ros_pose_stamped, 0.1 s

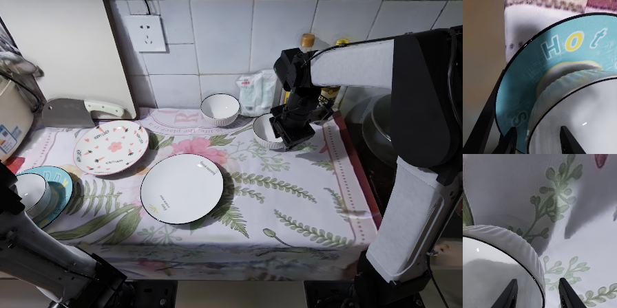R 364 -116 51, 17 8 -98, -89 -42 -19, 43. L 147 473 60, 16 4 -99, 98 9 16, 44. Camera -88 14 544, 64 1 -77, 0 -100 -1
right_pose: {position: {x: 0.3641, y: -0.1159, z: 0.0512}, orientation: {x: -0.841, y: 0.533, z: -0.050, w: 0.079}}
right_gripper: {position: 0.0428}
left_pose: {position: {x: 0.1472, y: 0.4725, z: 0.0595}, orientation: {x: 0.671, y: 0.737, z: 0.070, w: 0.044}}
left_gripper: {position: 0.0441}

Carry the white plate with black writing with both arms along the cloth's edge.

right_pose: {position: {x: 0.3579, y: -0.1176, z: 0.0464}, orientation: {x: -0.842, y: 0.533, z: -0.042, w: 0.073}}
right_gripper: {position: 0.0517}
left_pose: {position: {x: 0.1480, y: 0.4655, z: 0.0534}, orientation: {x: 0.675, y: 0.733, z: 0.059, w: 0.060}}
left_gripper: {position: 0.0525}
